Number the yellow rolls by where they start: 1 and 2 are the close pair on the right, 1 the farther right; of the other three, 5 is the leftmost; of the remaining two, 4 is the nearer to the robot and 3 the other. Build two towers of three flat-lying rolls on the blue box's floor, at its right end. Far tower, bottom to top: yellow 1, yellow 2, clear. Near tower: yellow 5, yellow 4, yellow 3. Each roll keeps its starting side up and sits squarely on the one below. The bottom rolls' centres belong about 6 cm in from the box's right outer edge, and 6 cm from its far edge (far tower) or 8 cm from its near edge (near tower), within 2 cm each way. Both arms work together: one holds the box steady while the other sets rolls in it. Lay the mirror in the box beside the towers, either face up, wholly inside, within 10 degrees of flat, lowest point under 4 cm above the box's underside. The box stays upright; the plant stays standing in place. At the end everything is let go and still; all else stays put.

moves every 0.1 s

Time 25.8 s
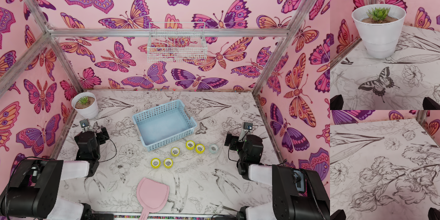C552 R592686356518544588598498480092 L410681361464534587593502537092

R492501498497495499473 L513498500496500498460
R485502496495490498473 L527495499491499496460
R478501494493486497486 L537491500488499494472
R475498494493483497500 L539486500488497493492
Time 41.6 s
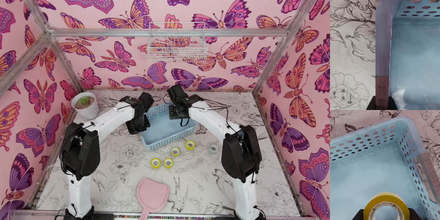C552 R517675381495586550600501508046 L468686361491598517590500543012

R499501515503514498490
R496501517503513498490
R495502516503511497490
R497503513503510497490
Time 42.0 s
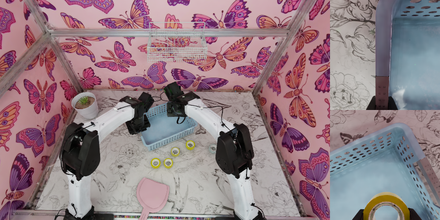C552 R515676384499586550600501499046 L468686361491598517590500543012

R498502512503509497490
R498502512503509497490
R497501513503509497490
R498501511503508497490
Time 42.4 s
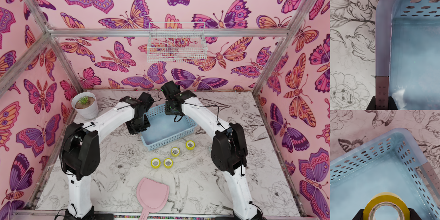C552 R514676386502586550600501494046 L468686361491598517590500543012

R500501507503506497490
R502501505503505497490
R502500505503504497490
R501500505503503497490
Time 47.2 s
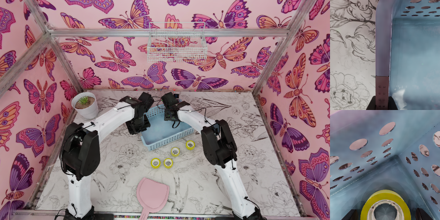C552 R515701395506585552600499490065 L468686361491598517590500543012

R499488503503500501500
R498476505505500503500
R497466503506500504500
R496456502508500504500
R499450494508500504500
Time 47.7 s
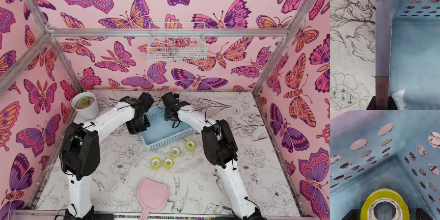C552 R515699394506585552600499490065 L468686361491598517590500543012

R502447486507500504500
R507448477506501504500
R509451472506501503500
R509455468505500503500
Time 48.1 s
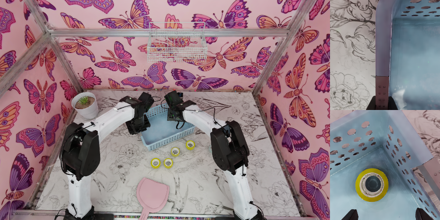C552 R519691388506585552599499490065 L468686361491598517590500543012

R507457467505500503500
R507457467506500503500
R508459466506501503500
R510459466505501502500
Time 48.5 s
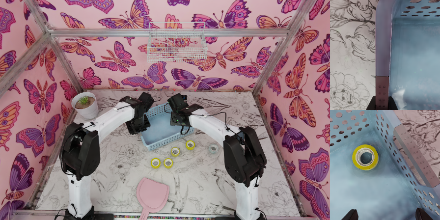C552 R523682374505585552600500491065 L468686361491598517590500543012

R511460465505501502500
R512462465504502501500
R515467461503502500500
R516471460
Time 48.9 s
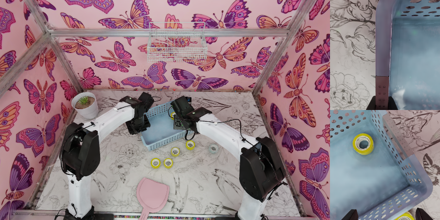C552 R526673363504585553600500492065 L468686361491598517590500543012

R519487459501501499500
R520498460500501499500
R516515472
R510525483
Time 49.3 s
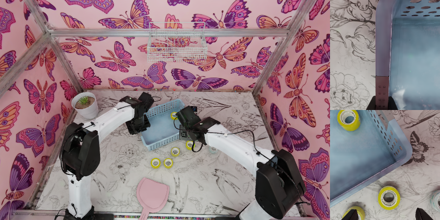C552 R531675352506587550600498492065 L468686361491598517590500543012

R504530493504501502500
R501530499506501503500
R499525503507501504500
R497515506507501504500
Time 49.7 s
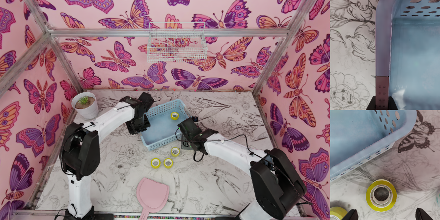C552 R534690347507587548600496492065 L468686361491598517590500543012

R495514508507501503500
R495513509506501503500
R497514508505501502500
R498513507504501502500
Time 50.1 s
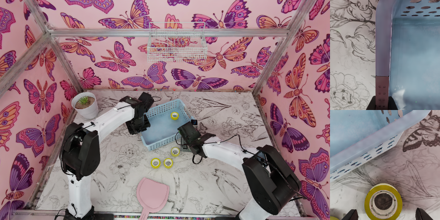C552 R534696347506587549600497492065 L468686361491598517590500543012

R498509506504501502500
R498506505504501502500
R498506504504501501500
R498506504504501501500
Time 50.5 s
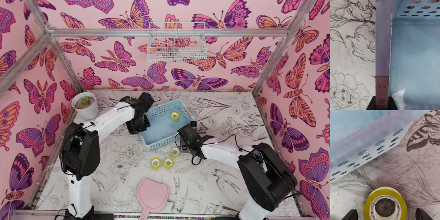C552 R533699348506586550600498492065 L468686361491598517590500543012

R499507504503501501500
R500506504503501501500
R500502503503501501500
R499499503503500501500
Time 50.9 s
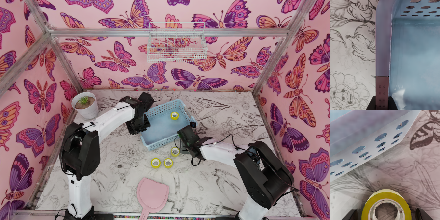C552 R533701348506586551600498492065 L468686361491598517590500543012

R500498502
R500498502
R500498502
R500498502
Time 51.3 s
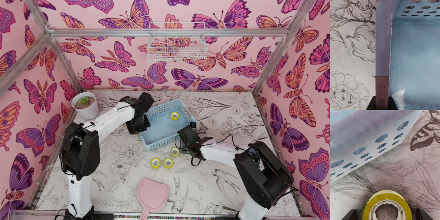C552 R533701349505586551600499492065 L468686361491598517590500543012

R500498502
R501498501
R501498501
R501497501
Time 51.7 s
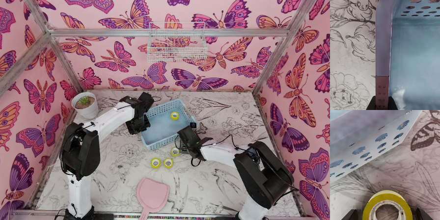C552 R533702349505585552600499492065 L468686361491598517590500543012

R500497501
R500497501
R500497501
R500498501501500500465
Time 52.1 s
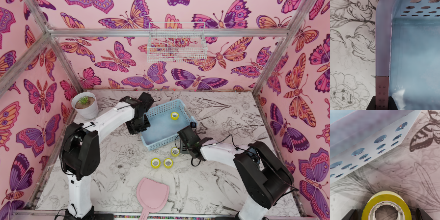C552 R533702349505585552600499492058 L468686361491598517590500543012

R500498500501500500465
R500498500500500500480
R499498500500500500485
R499498500500500500485
R499498500500500500485
R501487495
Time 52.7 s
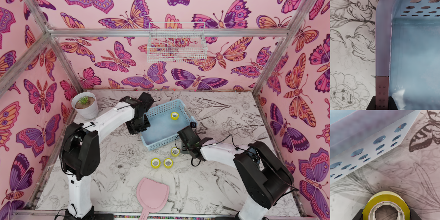C552 R533701349506585552600499492046 L468686361491598517590500543012

R503476490
R503463490
R502457491
R498449496499501500490
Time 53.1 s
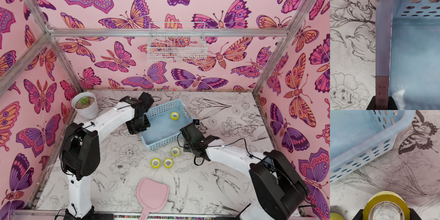C552 R535690347505584554600500491046 L468686361491598517590500543012

R494441501
R489447508
R485457512498501499490
R481479516497501498490
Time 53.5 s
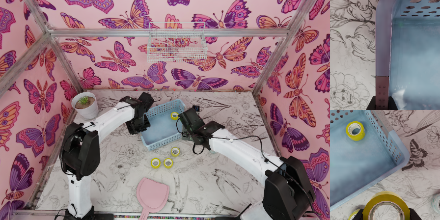C552 R530670353503582558600503491046 L468686361491598517590500543012

R477497521496501497490
R475511527495501497490
R475513532496501498490
R475509535
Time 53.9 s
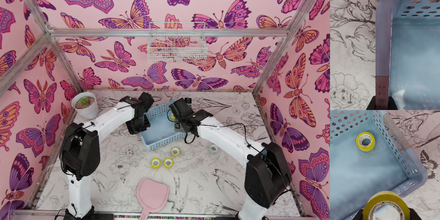C552 R524670361505583556600500491046 L468686361491598517590500543012

R478508539499501500490
R481510540500501501490
R484514538
R491514528
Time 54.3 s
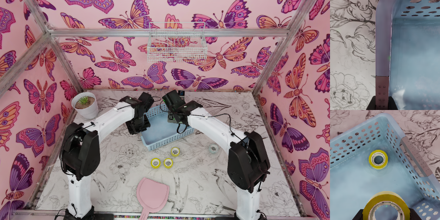C552 R517671374504582557599502490046 L468686361491598517590500543012

R492513525
R491512521
R490511521
R491514518
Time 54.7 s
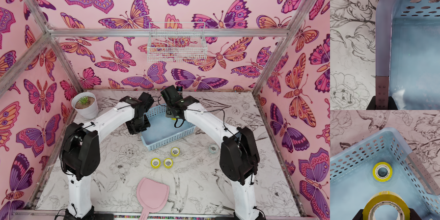C552 R516671381505581558599502489046 L468686361491598517590500543012

R493515514497499500490
R494514511497499500490
R494514510
R494513511
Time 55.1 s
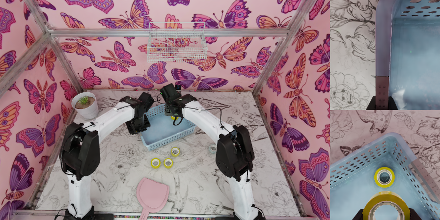C552 R515672384505581558599501489046 L468686361491598517590500543012

R494513511
R494514511
R496514507497499501490
R496514504497499501490
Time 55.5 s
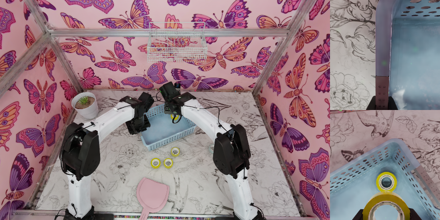C552 R514672387505581559599501489046 L468686361491598517590500543012

R497513502497499501490
R496513502497499501490
R496513502497499501490
R496513502497499501490
R497512502
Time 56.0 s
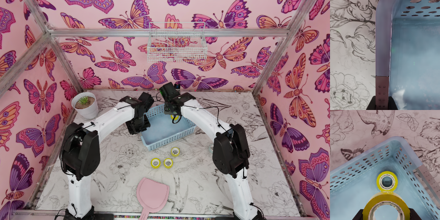C552 R514675387505582557599502490046 L468686361491598517590500543012

R498508502
R498502502
R498497502
R499496501
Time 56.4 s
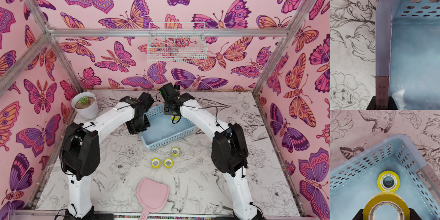C552 R513676388504582556599502490046 L468686361491598517590500543012

hold
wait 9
R500513508
R499526516
R498530520
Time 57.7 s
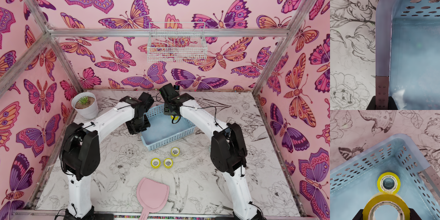C552 R513680389505583555599501490046 L468686361491598517590500543012

R498532521
R498524519501500501490
R496514519503500502490
R495507517503500502490
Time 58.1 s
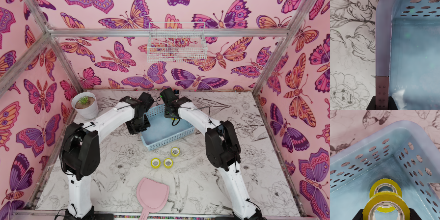C552 R515690392507585553599499489046 L468686361491598517590500543012

R496507513503499502490
R498507509502499501490
R499508507
R500511505500500500490
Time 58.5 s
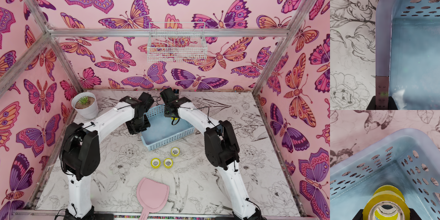C552 R514691395506584555599500489046 L468686361491598517590500543012

R501515504498500500490
R502517502
R502515503498500499490
R501509503
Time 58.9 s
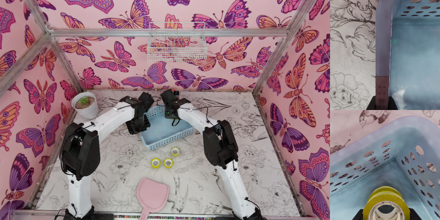C552 R515695395507585553599499489046 L468686361491598517590500543012

R500506503
R500504503
R500503503
R500503503
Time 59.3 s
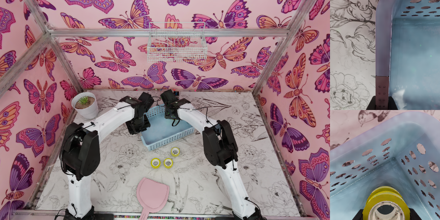C552 R515696394507585552599498489046 L468686361491598517590500543012

R500503503
R499501503
R499501502
hold
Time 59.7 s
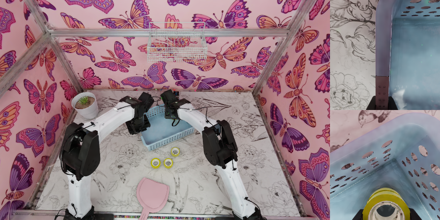C552 R515696395507585553599498489046 L468686361491598517590500543012

hold
hold
hold
R500501500499500500529
R500501500499500500529
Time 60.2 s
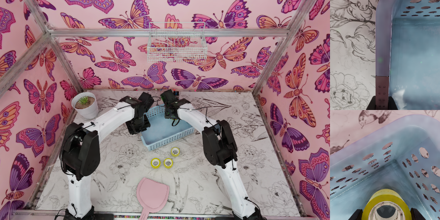C552 R515696396507585553599499489063 L468686361491598517590500543012

R501501499499500500521
R501498498
R500497498
R500496498
